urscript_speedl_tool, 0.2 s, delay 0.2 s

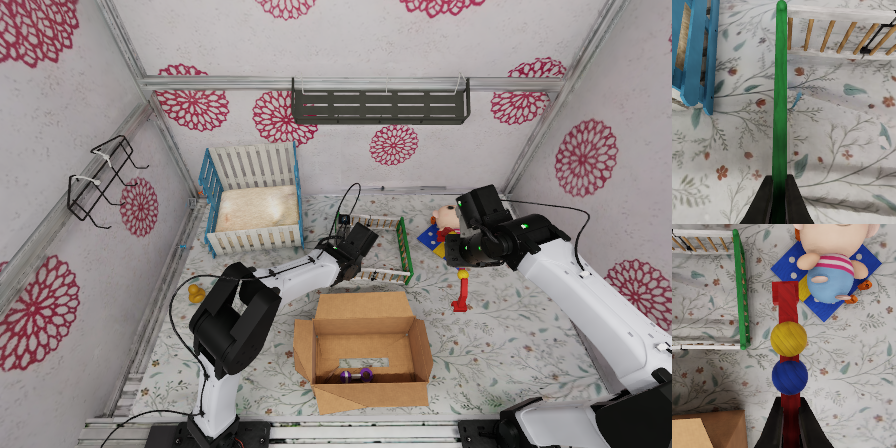R 273 587 393, 3 88 48, 100 -2 -3, 12. L -2 717 482, -9 73 68, 99 11 1, 9. Camera 803, -1 77 64, 100 1 0

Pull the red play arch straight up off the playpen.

speedl(in_tool([-0.101, 0.103, 0.031, -0.02, 0.03, -0.01]), a=5) # right
rq_move(255) # right
speedl(in_tool([0.026, 0.009, 0.022, -0.02, 0.01, 0.02]), a=5) # left
rq_move(255) # left
